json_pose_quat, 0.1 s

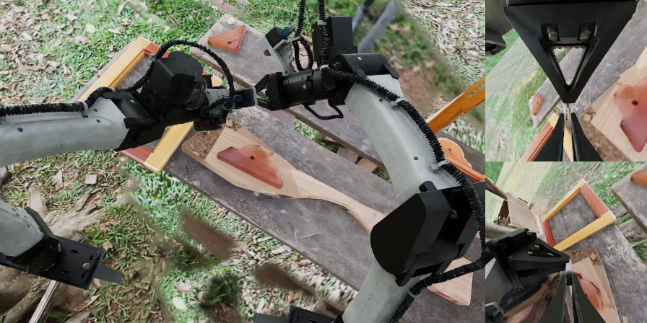R 388 12 189, 0 75 -66, 69 -48 -54, 9. L 382 48 168, 69 -57 -44, -71 -45 -54, 10. Camera -5 17 712, 43 -5 -90, 26 -95 17
{"right": {"position": [0.388, 0.012, 0.189], "rotation": [0.381, -0.846, -0.338, -0.155], "gripper": 0.009}, "left": {"position": [0.382, 0.048, 0.168], "rotation": [0.014, 0.667, -0.524, 0.529], "gripper": 0.010}}

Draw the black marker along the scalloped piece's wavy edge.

{"right": {"position": [0.395, 0.002, 0.223], "rotation": [0.385, -0.838, -0.338, -0.185], "gripper": 0.000}, "left": {"position": [0.377, 0.067, 0.145], "rotation": [0.001, 0.690, -0.525, 0.499], "gripper": 0.000}}
